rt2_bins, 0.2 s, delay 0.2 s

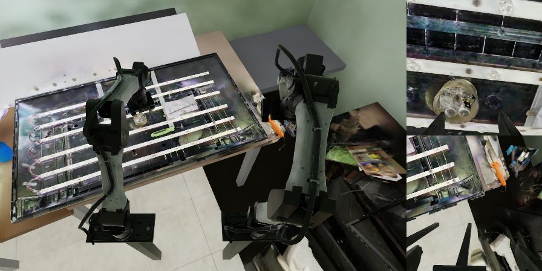R 273 -274 296, 43 0 -90, 2 -100 1, 92. L 468 209 54, 16 7 -98, 43 -90 1, 53. Camera -171 -22 881, 53 -3 -85, -1 -100 2

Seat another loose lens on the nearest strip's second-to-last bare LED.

0 128 128 128 128 128 128 0 128 128 128 128 127 128 104
